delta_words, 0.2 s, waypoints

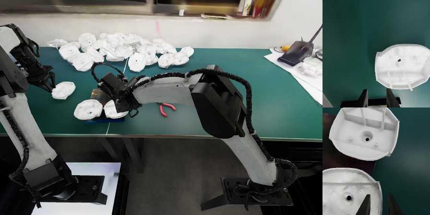R -147 503 420, -19 79 59, 94 -1 33, 25. L -509 474 486, 3 100 -2, 7 1 100, 25. Camera 563, 0 79 62, 100 0 0

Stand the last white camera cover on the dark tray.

R right 1 up 19 near 3 tipaway 0 open 2 L left 1 down 23 near 4 tipaway 0 open 1
